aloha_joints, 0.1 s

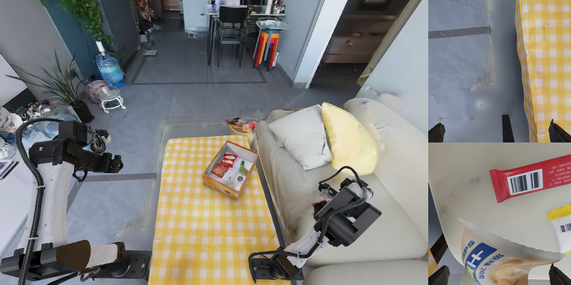R joints -53 106 73 -56 1 -57, 202 -577 464, 1 -3 -100, 8 -100 3, 91. L joints 13 77 99 -85 6 12, 270 354 726, 48 1 -88, 0 -100 -1, 92. Camera -119 -42 1275, 69 -1 -72, 1 -100 2
[0.221, 1.335, 1.727, -1.481, 0.110, 0.208, 1.00, -0.922, 1.846, 1.273, -0.979, 0.014, -0.998, 0.99]

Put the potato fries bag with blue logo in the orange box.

[0.221, 1.335, 1.727, -1.481, 0.110, 0.208, 1.00, -0.927, 1.896, 1.255, -0.948, 0.010, -0.994, 1.00]
